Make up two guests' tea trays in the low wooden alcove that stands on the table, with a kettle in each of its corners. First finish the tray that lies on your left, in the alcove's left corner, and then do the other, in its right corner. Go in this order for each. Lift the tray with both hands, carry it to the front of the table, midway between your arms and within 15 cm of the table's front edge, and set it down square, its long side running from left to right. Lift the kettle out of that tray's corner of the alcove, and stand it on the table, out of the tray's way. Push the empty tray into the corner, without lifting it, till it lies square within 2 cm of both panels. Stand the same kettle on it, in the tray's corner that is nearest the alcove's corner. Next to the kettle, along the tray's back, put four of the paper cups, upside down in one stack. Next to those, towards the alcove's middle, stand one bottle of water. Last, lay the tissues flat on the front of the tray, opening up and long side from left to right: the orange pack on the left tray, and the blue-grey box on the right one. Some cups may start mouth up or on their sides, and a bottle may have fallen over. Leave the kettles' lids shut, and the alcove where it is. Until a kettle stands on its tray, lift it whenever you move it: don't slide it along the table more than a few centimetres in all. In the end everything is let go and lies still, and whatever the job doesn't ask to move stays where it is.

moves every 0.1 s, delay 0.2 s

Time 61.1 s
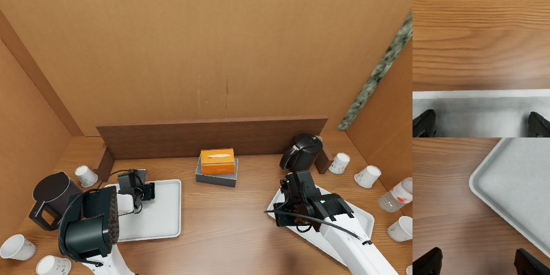C548 R564674320500595533600500502054 L428707373498571571600500503069

L500497544508500500500
L499498544508500500500
L499499543508500499500
L499499542508500499500
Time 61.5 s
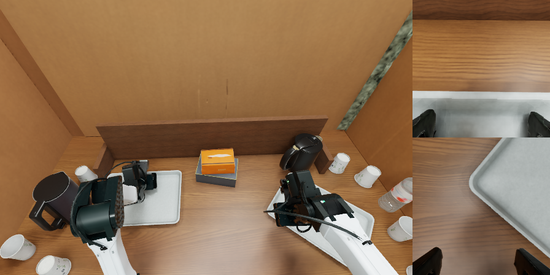C548 R564674320500595533600500502054 L428707385498564576600501503069

L499499538507500499500
L500500529505501500500
L501500524504501500500
L501500521504500500500
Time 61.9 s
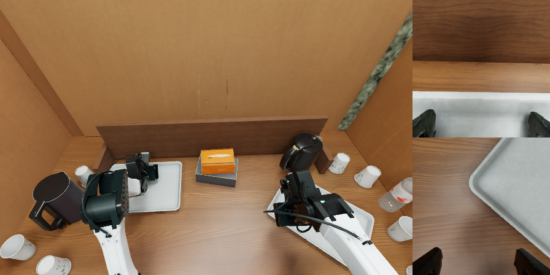C548 R564674320500595532600500502054 L427707399497557582600500503069

L501501520504500499500
L500501518
L500501515502501499500
L500501513
